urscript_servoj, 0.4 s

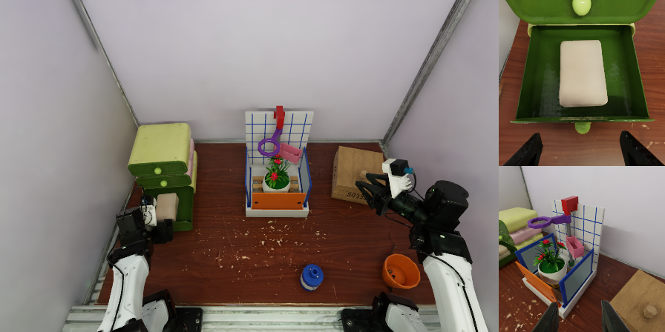R joints -15 48 43 -9 -49 -12, 299 -252 308, 79 57 -21, 58 -81 -1, 38. L joints 21 52 25 -19 10 11, 264 372 107, 69 8 -72, 10 -100 -1, 75. Camera -117 54 883, 63 2 -78, 1 -100 -1
servoj([-0.2667, 0.8436, 0.7467, -0.1525, -0.8579, -0.2120]) # right
rq_move(146) # right
servoj([0.3651, 0.9064, 0.4379, -0.3246, 0.1704, 0.1885]) # left
rq_move(41) # left

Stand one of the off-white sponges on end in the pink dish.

servoj([-0.2667, 0.8436, 0.7467, -0.1541, -0.8578, -0.2120]) # right
rq_move(145) # right
servoj([0.2599, 1.1768, 0.6463, -0.3390, 0.0652, 0.0949]) # left
rq_move(0) # left
